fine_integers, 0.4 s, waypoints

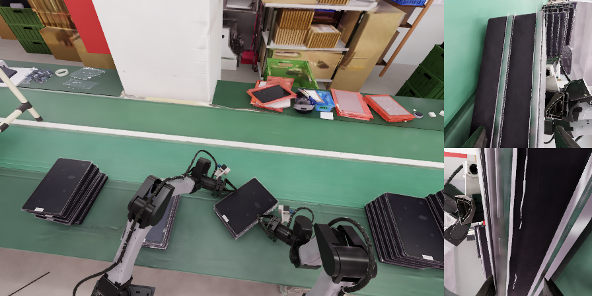R 312 -166 47, 53 79 -30, -11 -28 -95, 44. L 425 -46 56, -12 -96 -26, -18 -23 96, 62. Camera -42 -14 890, 66 4 -75, 10 -99 3
31239,-16618,4694,-18314,4933,-4457,4353,42476,-4589,5577,18136,-2495,207,6178

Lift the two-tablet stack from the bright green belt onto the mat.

32499,-16128,7656,-17917,4461,-5000,3271,40300,-5480,7972,17660,-2831,-850,6222
